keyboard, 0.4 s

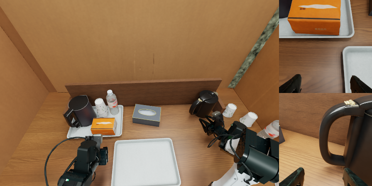R 374 699 443, -42 21 88, 90 0 43, 42. L -207 667 255, -2 70 71, 100 0 3, 54. Camera 820, -1 73 69, 100 2 0

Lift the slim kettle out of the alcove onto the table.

R> a5 f3 w12 x1
